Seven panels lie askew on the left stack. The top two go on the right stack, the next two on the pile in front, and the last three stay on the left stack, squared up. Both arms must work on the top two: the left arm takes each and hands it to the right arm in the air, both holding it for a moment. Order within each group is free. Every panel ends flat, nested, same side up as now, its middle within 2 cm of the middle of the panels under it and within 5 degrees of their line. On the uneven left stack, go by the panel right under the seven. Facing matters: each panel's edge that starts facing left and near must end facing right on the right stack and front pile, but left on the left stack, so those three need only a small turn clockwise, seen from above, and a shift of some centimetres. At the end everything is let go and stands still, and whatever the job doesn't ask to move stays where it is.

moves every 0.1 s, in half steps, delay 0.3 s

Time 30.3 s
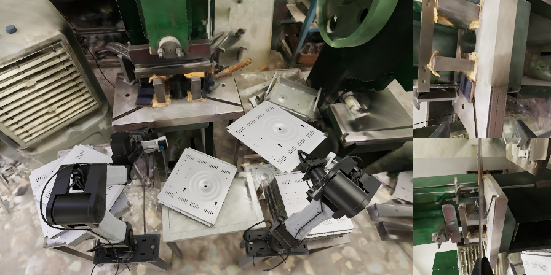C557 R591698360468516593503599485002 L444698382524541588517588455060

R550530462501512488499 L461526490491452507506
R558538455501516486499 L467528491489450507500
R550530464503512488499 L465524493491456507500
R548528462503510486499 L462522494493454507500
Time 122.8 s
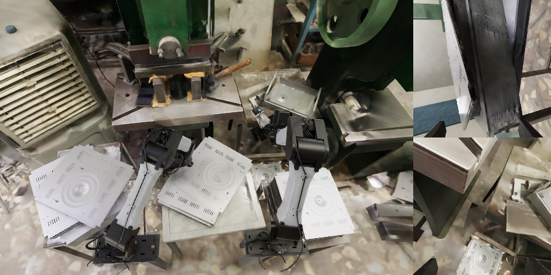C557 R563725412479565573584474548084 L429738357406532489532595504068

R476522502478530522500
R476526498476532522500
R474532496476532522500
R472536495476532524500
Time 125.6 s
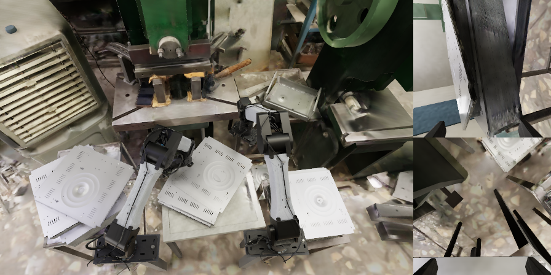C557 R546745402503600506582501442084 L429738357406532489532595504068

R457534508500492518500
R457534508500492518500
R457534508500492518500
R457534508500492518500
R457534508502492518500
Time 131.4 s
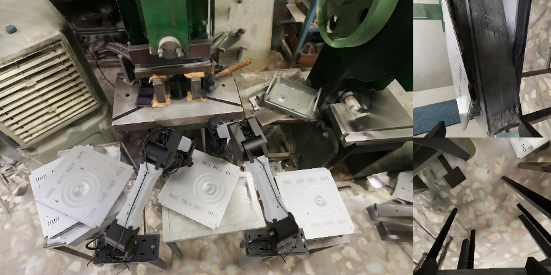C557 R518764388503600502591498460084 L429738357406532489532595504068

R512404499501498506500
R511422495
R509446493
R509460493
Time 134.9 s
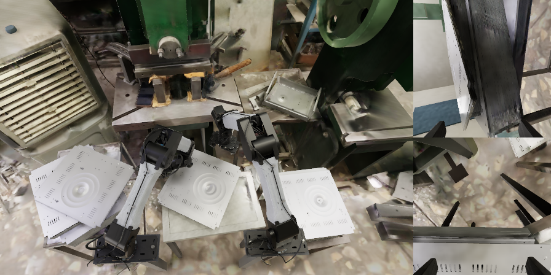C557 R521744388500600501592500461084 L428738355406532487531595503068

R500506496 L441488529512508497500
R500506496 L452488536514512497500
R500506496 L457490534514512499500
R500506496 L465492527512510499479
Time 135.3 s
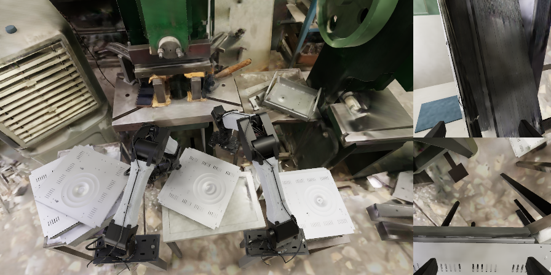C557 R521744388500600501592500461084 L415740351406531483531595499068

R500506496 L473492530512508499479
R500506496 L485500529512506497484
R500506496 L496508526512504497495
R500506496 L502520518515500493500
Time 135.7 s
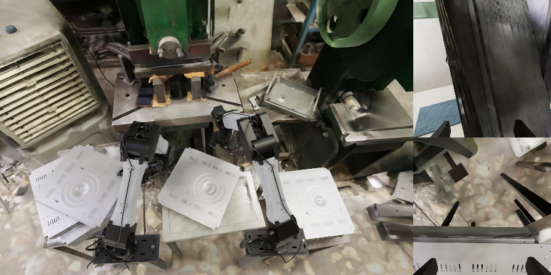C557 R521744388500600501592500461084 L408741351406532485532595499053

R500506496 L509538511517494490500
R500504496 L518542500517492488500
R500504496 L527546490519492486500
R500504498 L540544476519492488500
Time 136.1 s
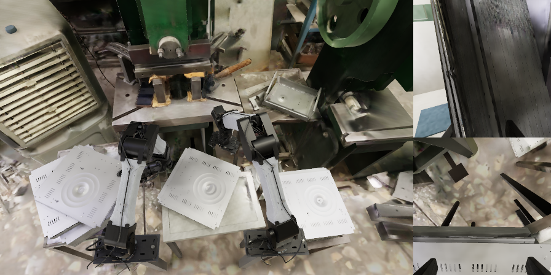C557 R521745388500600501592500461084 L407741352406531487532595498044

R500504498 L554544459519492488500
R500504498 L567542446517490486500
R500504498 L570542436517488486500
R500504498 L567542432516484483500
R500504498 L563542432516482483500
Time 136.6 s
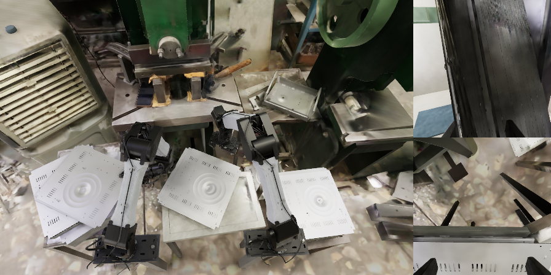C557 R521745388500600501592500461084 L411742350405530491530595500044

R500504498 L550540438512480483500
R500504498 L537536447511480485500
L522516460507482489500
L511496467503486492500
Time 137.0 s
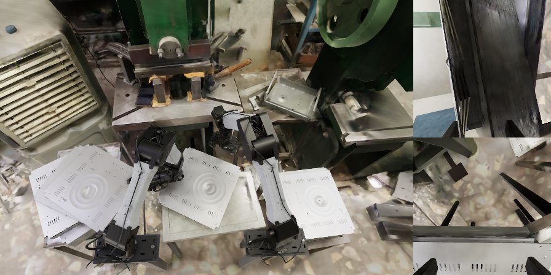C557 R521745388500600501592500461084 L420742343405531495530595502044

L506484474498488496500
L504470482498490498500
L505470492502492496500
L506472499
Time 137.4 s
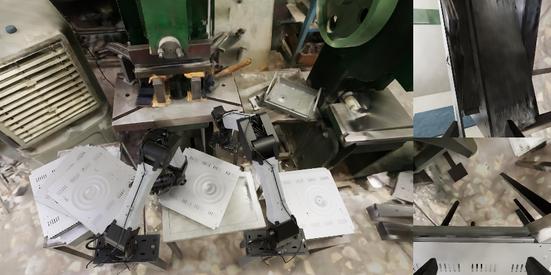C557 R521745387500600501592500461084 L422742339405531493531595502043

L506478501
L506484501
L504484500
L504484500
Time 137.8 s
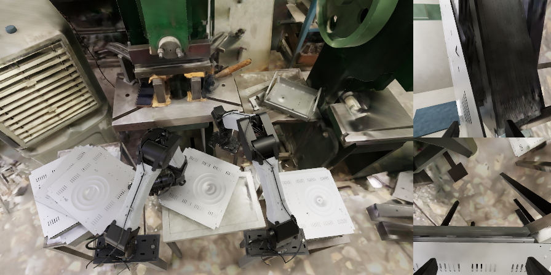C557 R521745387500600501592500461084 L422740337406531490531595502043

L504484502
L506484505
L506484505
L506484505
L506484505
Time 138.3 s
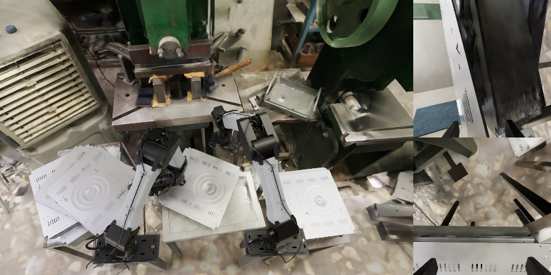C557 R521745387501600501592500461084 L422740337406531489531595501043

L506484505
L506484505
L506488503
L502492500
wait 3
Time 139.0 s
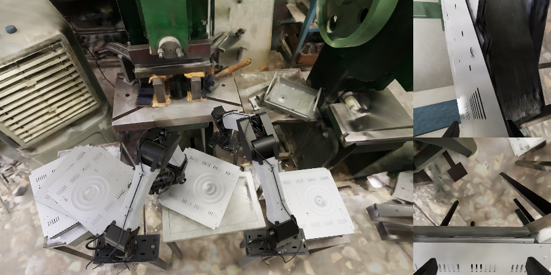C557 R521745387501600501592500461084 L422738338406533489532595504043

hold
R502496502504498498500 L498500504498498500500
R504494502506494499500 L495502510498496500500
R510486505514484497500 L490496519500492502500
R515470513522476496500 L487492527500490502500
R520450526535466495500 L484476523498492502489
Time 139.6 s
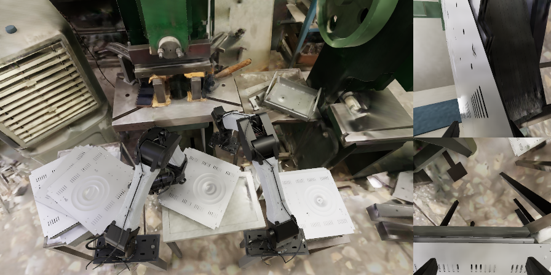C557 R522746386501600500592499462084 L422738338406532489532595504043

R518426544545460494500 L485462513494494503489
R519416558553456495495 L486436505491500505481
R520418562555456493495 L489412509491502505487
R523428558551458493495 L489396509491508507473
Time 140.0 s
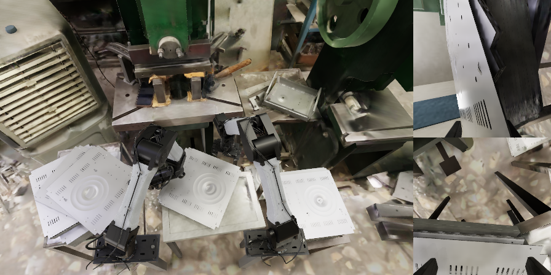C557 R525748381503600501596498473084 L421737341407533485533594507036

R521434558547462492500 L487392509487512511479
R517436558543468494500 L487406505485516511489
R514436560543468494500 L501430514498520504495
R514432560543468494500 L509434515504526500500
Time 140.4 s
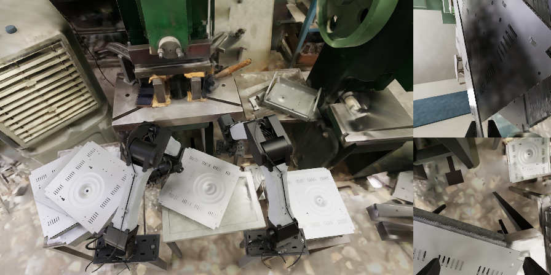C557 R529742382503598518600499494079 L420723341406530484530595504009

R513432557543470496500 L509424515502530504500
R514428562545468496495 L518416520502540504500
R514426564547466496495 L522408524501548506499
R508430561542470498500 L516418524499544510499
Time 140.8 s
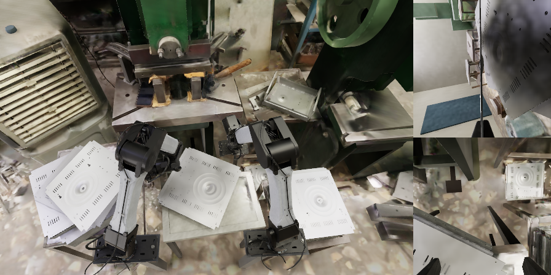C557 R532740384500595531599496512078 L420709340405528490529596499002

R506426561544468498500 L517414530501550510499
R504420563549462497500 L521410534503556512499
R501426554542470500500 L515426532501548514499
R503422558544468498500 L523420536507552513499
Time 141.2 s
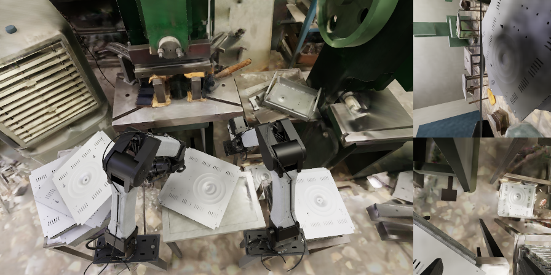C557 R536737388498591542596490526074 L424699340406533506533595499002

R502416562548464499500 L527418537511556515499
R507412559553458497494 L531408529513564515499
R511408559555456497494 L539398530519566514499
R507402559559454495495 L541398532521564516499
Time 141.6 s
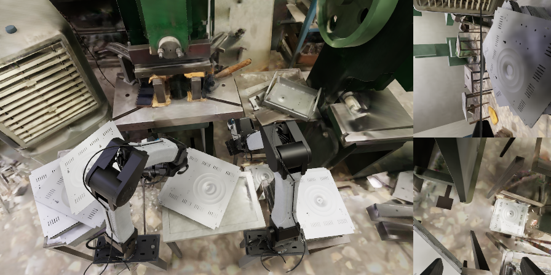C557 R538734390493586551591485538074 L426691341409535522535594495002

R503400557559452495500 L545402532520560518499
R499398552561450496500 L547408533521558516499
R499396548561450494500 L549410531521554514499
R500396544561450494500 L549414533523552510499
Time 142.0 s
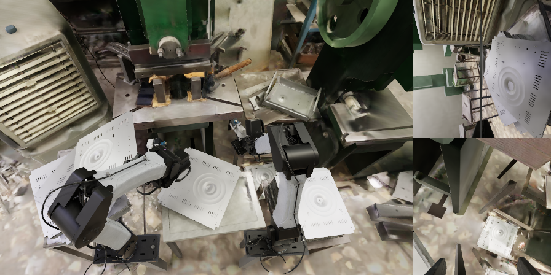C557 R542729394483576562581474553067 L433680340424540551539591488002

R498396540563450494500 L553416533522548506499
R499394534563450494500 L555424535520548502499
R499396530563450492500 L559430536518548496499
R500400524561450492500 L561436540519548490499
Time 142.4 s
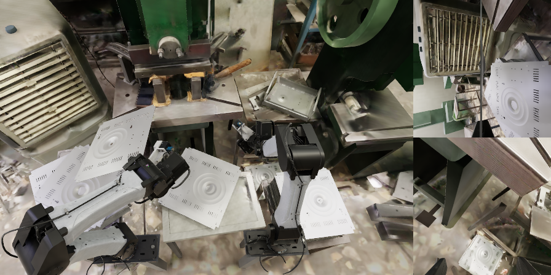C557 R545724397471565570567462563067 L439672341442541571537590478002

R498402518561450492500 L564436544521550486499
R497408512561450492500 L568434551524552482499
R498416504559450489500 L567430555528552479499
R496424500557450489500 L567422558534552479499
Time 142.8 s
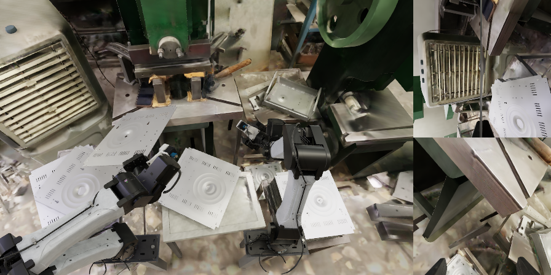C557 R548717400457550575552446566067 L446669342464544582532589466002

R498432496555450489500 L572416563538556477499
R499434494555450489500 L574408567544558476499
R498430496557452489500 L576400571550560477499
R499428494559452489500 L577394574556562477499
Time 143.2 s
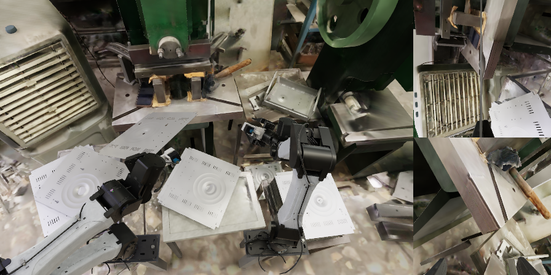C557 R549710400445537575538432562067 L450671345484548586527586457002

R494440495547464492500 L568386565556548477499
R494452497533474495500 L557376554556534479499
R497452494535474495500 L557372558560538480499
R503448492541468494500 L552382567562546480499
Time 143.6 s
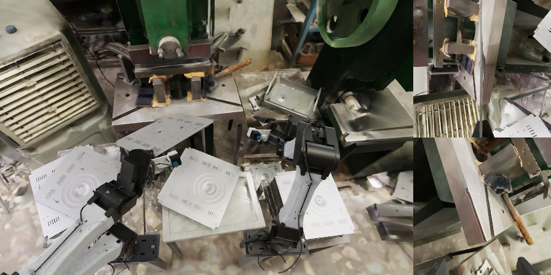C557 R551705399432525569524419553067 L455675350507549587520584450002

R509446489547464492500 L549392575564554482499
R511448485549462491500 L547400575566562486499
R508450481549462491500 L554396569570570486499
R504454480545466492500 L552392565574576487499
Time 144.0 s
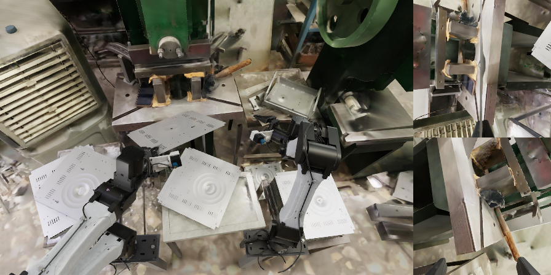C557 R551701398424518563516412544067 L459677354523547586515585450002

R504460480539470496500 L551394561578578487499
R501468484530476497500 L543400556577580489499
R503470490524482496500 L536408550579580489499
R503474494518488498500 L528412547579580491499
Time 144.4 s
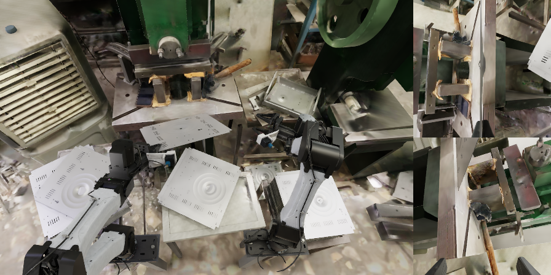C557 R553697396416509554508404528067 L460684361544544578510584447002

R504476498514492497500 L520412548581582492499
R504480500510494499500 L513412549585580490499
R504482500508496499500 L506418545585576490499
R506482503506496499500 L508426527577564493499
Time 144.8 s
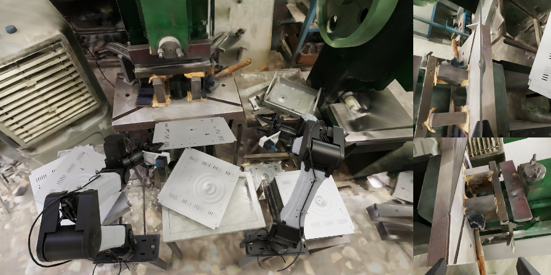C557 R552695394412505548505402521067 L461691366567535565505586449002

R506482503506496499500 L507436513569556494499
R506482503506498501500 L503444506563550496499
R506482503506498501500 L499454506555544497499
R506482503 L495464508548534499499
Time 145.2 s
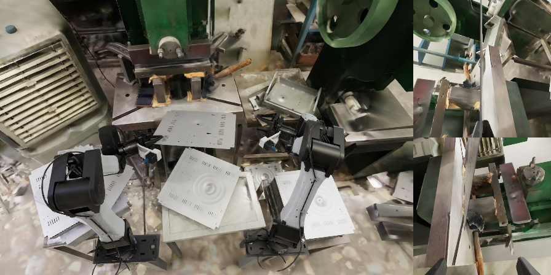C557 R552695394412505547504402519067 L461690374585518550502593464002

R504484500 L495466506544526498499
R504486500 L495472506540524498499
R504486500 L495472508538522500499
R504486500 L495468510536520499499
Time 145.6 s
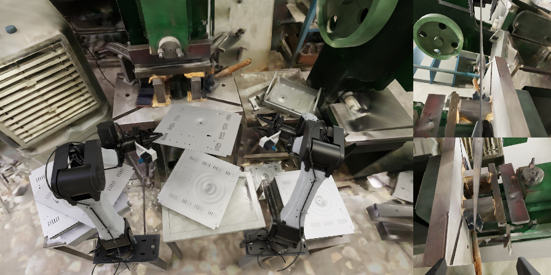C557 R552695394412505547504402518067 L460689375590512543500596472002

R504486500 L493466509536518501499
R504486500 L493472507534518501499
R504488500 L495472506532516501499
R504488502 L498472502530516501499
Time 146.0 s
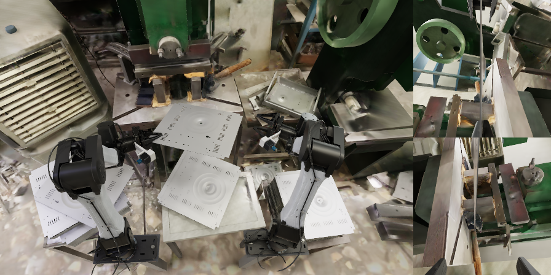C557 R552694394412505547504402518067 L460691376591509540501597476002

R502490502 L500472500528516501499
R502492502 L500470500528516501499
R502492502 L498468500528514501499
R502492502 L498468500528514499499
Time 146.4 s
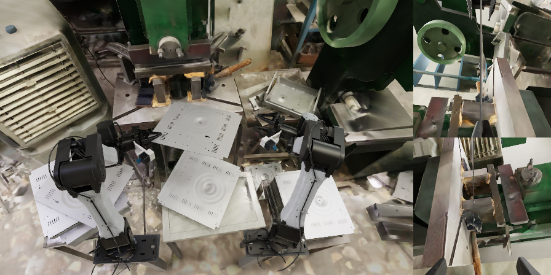C557 R553694394412504546505402518067 L459691377591509540500597477002

R502492504 L500466502528514499499
R502492504 L500466500528514499499
R502492504 L500470498526516500499
R502494502 L500472496526516500499
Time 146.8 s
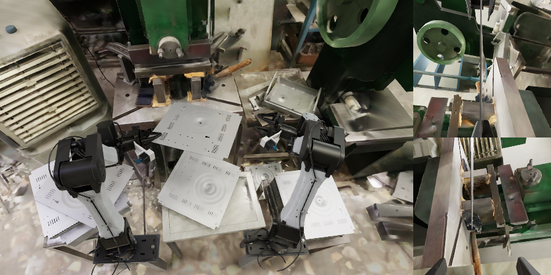C557 R553694394411504546505402518067 L459691377591509540500598478002

R502494502 L500472496526516500499
R502494502 L500466500528514499499
R502494502 L498466500528514499499
R502494502 L500466500528514499499
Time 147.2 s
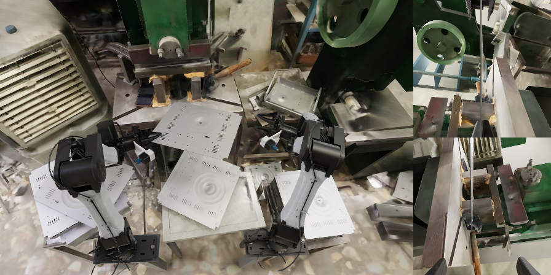C557 R553694394411504546505402518067 L459692377591509539500597477002

R502494502 L500470498526514500499
R502496502 L500472496526516500499
L500474496524516500499
L500470498526514500499
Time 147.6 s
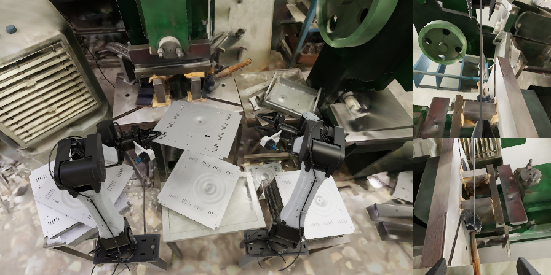C557 R553693394411504546505402517067 L459691377591509540500598479002

L500468500528514501499
L500466500530514499499
L498466500530514499499
L500466500528514501499
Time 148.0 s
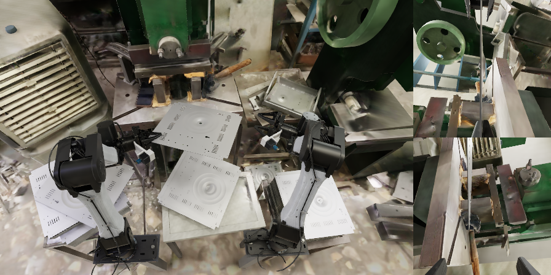C557 R553693395411504546505402517067 L459692377591509539500597477002

L500472496526516500499
L500472496524516500499
L500468498526514500499
L500464498528514501499
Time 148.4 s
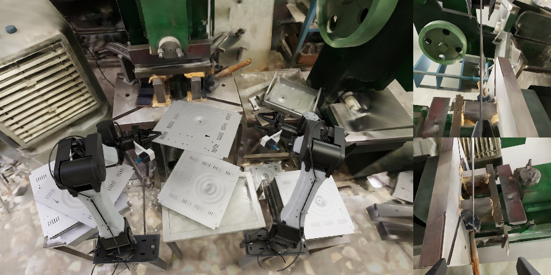C557 R553693395411504546505402517067 L459691377591509540500598478002

L500462500530514501499
L500464500530514501499
R492500501498498500500 L500462500530514501499
R486500503498494500500 L500462500530514501499
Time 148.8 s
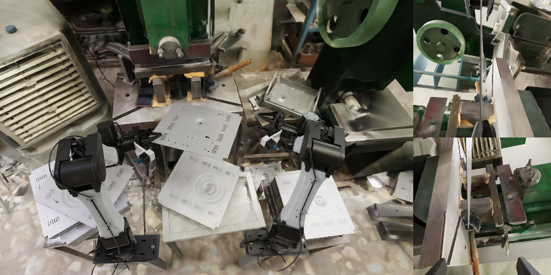C557 R553693395411504546505402517067 L459692377591509539500597477002

R463504509496488502500 L500462500530514501499
R443508511496480504500 L500462500530514501499
R417514504494474503495 L500462500530514501499
R406522499489470505495 L500464500528514501499
R426522493487478505500 L498470500524512500499
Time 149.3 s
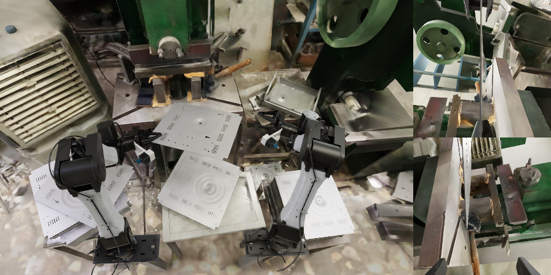C557 R551692396410504544504401516067 L459692377592509539500597477002

R439520490490482503490 L500482498518508500499
R447518487490486503490 L500490498514506501499
R447516487492486501495 L500494498510504501499
R453516488494488501500 L500498498506504501499
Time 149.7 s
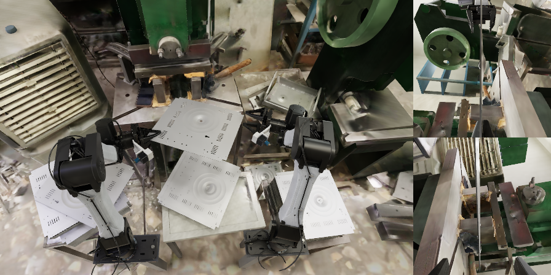C557 R540692397406503533503402518060 L459688377593506536499599485002

R461516488494490501485 L500498500506502501499
R467516489496492502485
R469516489496492502491 L500496500506502501499
R469516489496492502500
